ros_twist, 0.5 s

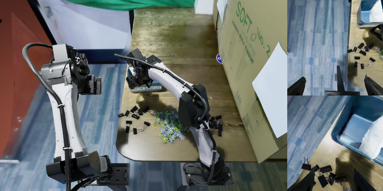R 422 102 150, 32 29 -90, 50 -86 -10, 61. L 267 280 321, 48 3 -88, 3 -100 -2, 92. Camera -149 42 866, 57 2 -82, 0 -100 -2

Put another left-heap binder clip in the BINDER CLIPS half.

right_twist: {linear: {x: -0.168, y: 0.015, z: -0.118}, angular: {x: -0.03, y: 0.44, z: -1.38}}
right_gripper: {position: 0.061}
left_twist: {linear: {x: 0.000, y: 0.000, z: 0.000}, angular: {x: 0.00, y: 0.00, z: 0.00}}
left_gripper: {position: 0.092}
